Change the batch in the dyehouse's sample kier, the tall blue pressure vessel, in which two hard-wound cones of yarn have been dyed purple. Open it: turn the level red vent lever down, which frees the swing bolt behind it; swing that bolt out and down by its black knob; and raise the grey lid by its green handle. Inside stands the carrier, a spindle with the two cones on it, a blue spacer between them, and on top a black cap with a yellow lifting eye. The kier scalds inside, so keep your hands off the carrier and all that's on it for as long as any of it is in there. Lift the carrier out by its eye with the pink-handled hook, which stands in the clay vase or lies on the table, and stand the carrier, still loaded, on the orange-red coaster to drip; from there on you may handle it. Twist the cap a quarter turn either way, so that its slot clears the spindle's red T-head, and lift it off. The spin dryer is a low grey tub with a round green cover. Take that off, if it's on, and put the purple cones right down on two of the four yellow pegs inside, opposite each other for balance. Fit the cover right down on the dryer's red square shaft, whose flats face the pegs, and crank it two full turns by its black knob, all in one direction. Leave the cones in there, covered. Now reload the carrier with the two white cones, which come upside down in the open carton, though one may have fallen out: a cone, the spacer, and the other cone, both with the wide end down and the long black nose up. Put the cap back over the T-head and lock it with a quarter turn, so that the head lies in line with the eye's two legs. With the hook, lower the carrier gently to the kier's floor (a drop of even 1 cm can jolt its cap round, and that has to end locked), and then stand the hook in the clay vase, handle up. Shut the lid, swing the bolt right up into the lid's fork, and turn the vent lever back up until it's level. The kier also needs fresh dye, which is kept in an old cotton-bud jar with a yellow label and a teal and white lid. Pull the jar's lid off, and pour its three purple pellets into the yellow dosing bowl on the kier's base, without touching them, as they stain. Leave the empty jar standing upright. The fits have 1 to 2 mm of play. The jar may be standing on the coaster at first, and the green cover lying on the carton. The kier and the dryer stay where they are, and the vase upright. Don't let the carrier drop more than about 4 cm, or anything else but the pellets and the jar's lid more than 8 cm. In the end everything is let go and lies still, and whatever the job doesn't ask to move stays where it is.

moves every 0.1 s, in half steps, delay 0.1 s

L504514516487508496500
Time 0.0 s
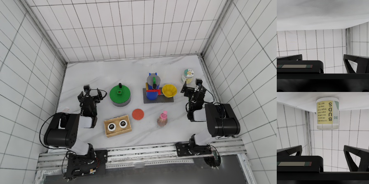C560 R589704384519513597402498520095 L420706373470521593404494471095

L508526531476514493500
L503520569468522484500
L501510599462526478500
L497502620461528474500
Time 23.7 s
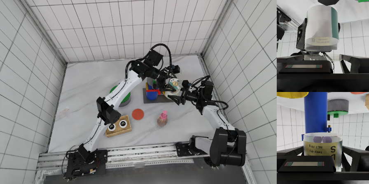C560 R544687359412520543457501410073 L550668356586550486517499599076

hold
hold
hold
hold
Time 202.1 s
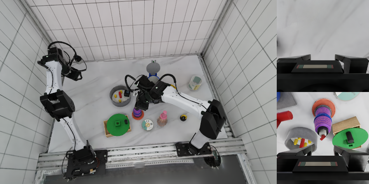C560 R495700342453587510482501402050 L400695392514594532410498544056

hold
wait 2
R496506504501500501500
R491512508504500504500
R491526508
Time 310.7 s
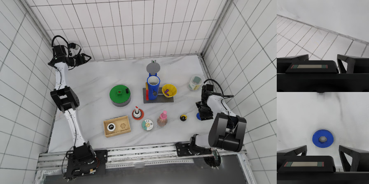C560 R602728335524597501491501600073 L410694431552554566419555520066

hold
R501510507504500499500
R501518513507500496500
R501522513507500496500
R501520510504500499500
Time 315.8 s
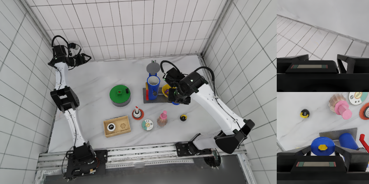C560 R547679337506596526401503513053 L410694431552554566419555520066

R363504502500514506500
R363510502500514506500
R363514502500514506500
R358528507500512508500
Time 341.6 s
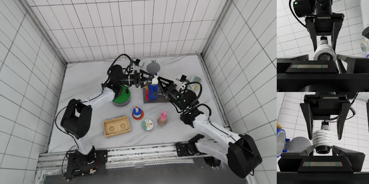C560 R523660361436486576493403476043 L520657360600497499504597525066

R500492497
R501492499
R501492499 L483506500
R501492499 L469510500496500501500
R499516499496502490500 L440528510491498508500
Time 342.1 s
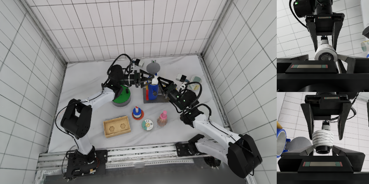C560 R523660361436486576492403476043 L520657360600496499504596526066

R499540499488504476500 L419544520486498514500
R490562490481506454500 L405552551488492522500
R480574483475508437500 L401564574490486530500
R473572478477508425500 L401564582495484532500
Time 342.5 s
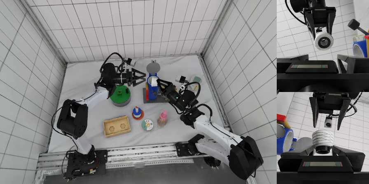C560 R522664360435496576481404479043 L507661366600502505497597524066

R476576478479508418500 L400564583500484534500
R481580477480510413500 L398580582498484535500
R483580477480510411500 L397596583495482538500
R486578474480510411500 L393596582497482537500
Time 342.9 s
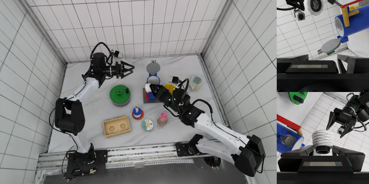C560 R515670355438523575450415485043 L491664382597515518479593531066

R492572474483510411500 L391590581499480537500
R496568473484510412500 L387586576499480537500
R500566472486508411500 L386582575501480535500
R503562469484508412500 L384582573501480535500
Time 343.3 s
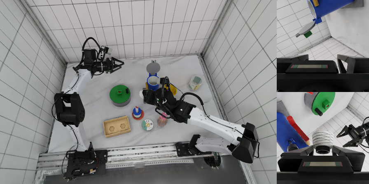C560 R508677350449546572425435488042 L476671396591528530463587533066

R506560469484510412500 L383582572500480534500
R505556468486510414500 L380582569500480534500
R508552468486510414500 L379582568498480533500
R499552470488508422500 L376582565498480533500
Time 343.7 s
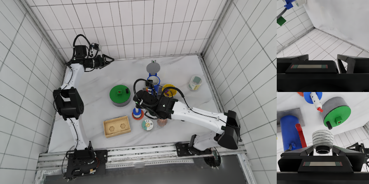C560 R501684345472568567405471489042 L455679411580541545443575534066

R492552474490506429500 L375582563497478531500
R499554484496506453500 L376582559495478530500
R509554494502508473500 L378580555495478530500
R525536500504510485500 L393570548495482524500
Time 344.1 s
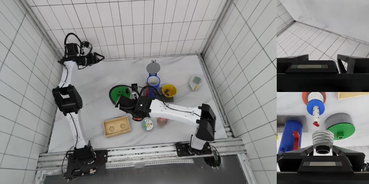C560 R493691341488577563401495488042 L435686424566549557428562530066

R525522503504510490500 L409560541497486517500
R520512503506508492500 L443550528496492510500
R521512502504508490500 L470542518496496504500
R524512502504508490500 L490538504492498500500
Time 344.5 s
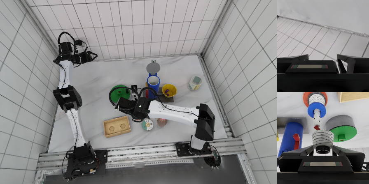C560 R493693341489576564401496489042 L422689432557551564420553528066

R525512500503508489500 L497534497490500498500
R523510500503506489500 L499534496490500498500
R517508497502504490500 L499534496490500498500
R513508496500502492500 L497536494489498497500
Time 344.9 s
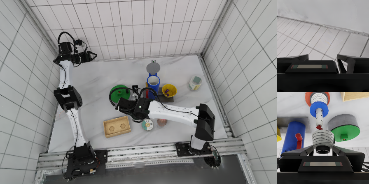C560 R495694342492575565400498491042 L421689433556551565419552529066

R509508497499502493500 L499536496489498497500
R504506499 L499534496489498497500
R503504500 L499532496489500497500
L499526496492500497500
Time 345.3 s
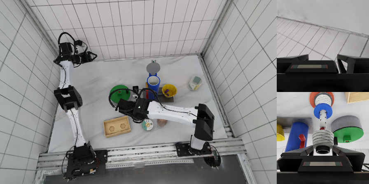C560 R497695342496576565400501492042 L421692433556552564419553527066

R497496500 L499510496
R496496501 L499490499
R496496501 L499482499
R496496501 L499482499
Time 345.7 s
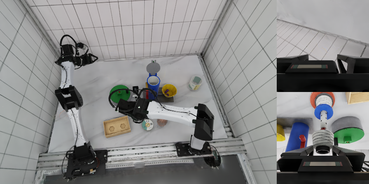C560 R497695341497576565400502493042 L421696432557555562420555525066

R496496501 L499482499
R496496501 L499482499
R496496501 L497478500
R497496500 L499476501
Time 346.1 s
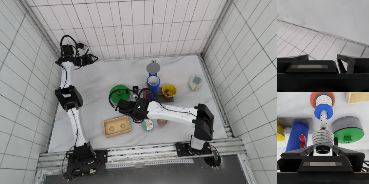C560 R497695341496576565400502493042 L421697432557555561420555525066

L499478501
L500478500
L501482501
L501490501
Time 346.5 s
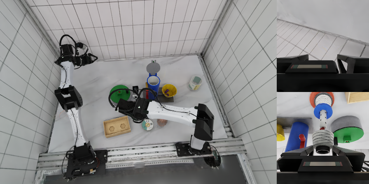C560 R497695342496576565400501493042 L421696432557555562420555525066

hold
L501504501
L501506501
L501506501
R500502503499500501500 L503506500
R499506504497500503500 L500506500
R497512506 L500506500
R496516504 L500506500
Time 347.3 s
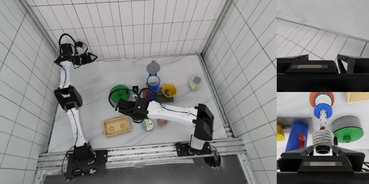C560 R497695342496575565400501493042 L421693432556554563420554526066

R496524501 L500504500
R497528500 L500504500
R500534500 L500504500
R500536500 L500506500
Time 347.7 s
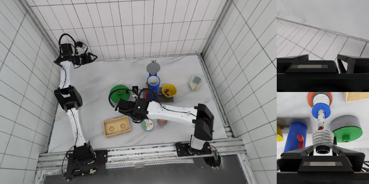C560 R496695342495575566400500493042 L421693432556554563420554526066

R500538500 L501504499
R500538500 L500506500
R501538499 L500506500
R501536499 L500506500
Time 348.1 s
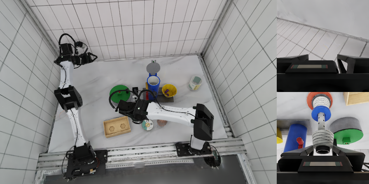C560 R496698342495575566400500493042 L421693432556553563420554526066

R500538500 L500506500
R497536500 L500506500
R497536500 L500506500
R499538499 L500508500
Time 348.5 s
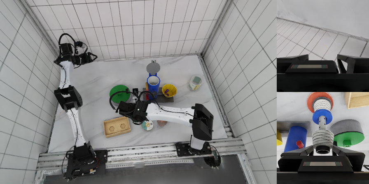C560 R496701342495575566400500493042 L421693432556553563420554526066

R500538500 L501510499
R500536500 L501510499
R500536500 L500510500
R499536499 L501510499
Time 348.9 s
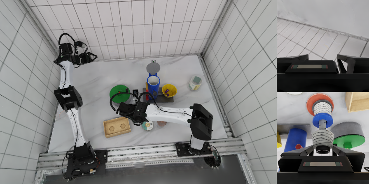C560 R496704342495575566400500493042 L421693432556553563420554527066

R499538499 L501510499
R500538500 L501504499
R500536500 L501504499
R501536499
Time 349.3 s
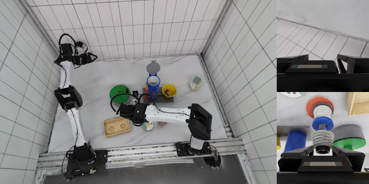C560 R496707342495575566400500493042 L421693432557553563420554526066

R503536497
R506536497
R504532499 L500496500
R504526499 L500494500
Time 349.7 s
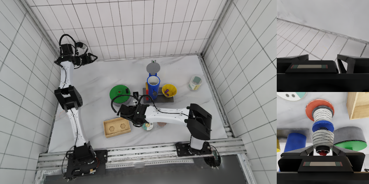C560 R496710342495575566400500493042 L421695432557554562420554526066

R503522497 L499494501
R504520499 L499492501
R504520499 L500492503
R504520499 L500492503
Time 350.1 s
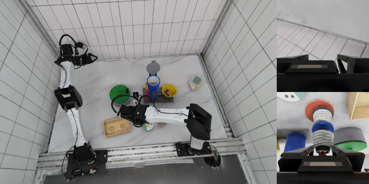C560 R496710342495575566400499493042 L421695432557554562420555525066

R504518499 L500492503
R504512499 L499492501
R503506500 L499492501
R503502500 L499494501
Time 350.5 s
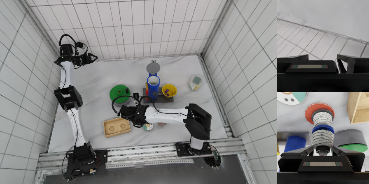C560 R496713342494576565400499492042 L421695432557554562420555525066

L500494500
L500496500
hold
hold
